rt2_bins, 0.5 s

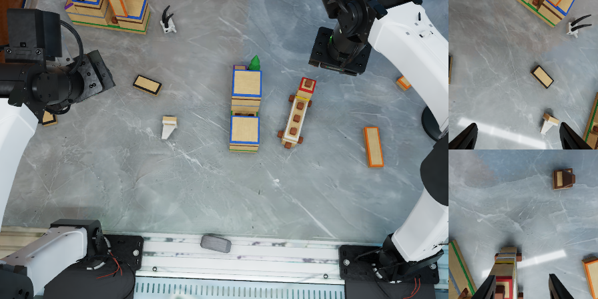R 388 -167 135, 23 -6 -97, -27 -96 0, 49. L 298 307 181, 50 0 -86, 37 -90 22, 81. Camera -30 42 792, 32 0 -95, 4 -100 1

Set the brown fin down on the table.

0 156 95 107 129 127 135 121 128 128 128 128 128 128 37
